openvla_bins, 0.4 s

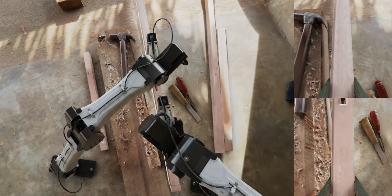R 58 87 580, -6 -23 97, 99 -16 2, 32. L 18 -152 655, -11 -45 89, 99 -15 4, 33. Camera 771, -1 -26 -96

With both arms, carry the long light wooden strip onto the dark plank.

128 130 126 129 127 128 0 129 130 126 128 127 128 0
